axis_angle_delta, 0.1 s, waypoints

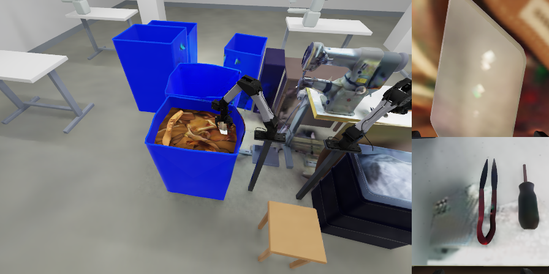R 306 -560 103, 63 2 -78, 0 -100 -2, 59. L 141 562 -97, -1 -3 -100, 20 -98 2, 89. Camera -918 494 951, 65 13 -74, 19 -98 -1

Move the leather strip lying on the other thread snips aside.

right position: 0.0 0.0 0.0; rotation: -0.20 0.60 -0.77 0.6; gripper: 6.0
left position: 1.0 0.5 -1.1; rotation: 0.93 -0.26 -0.25 1.3; gripper: 9.0
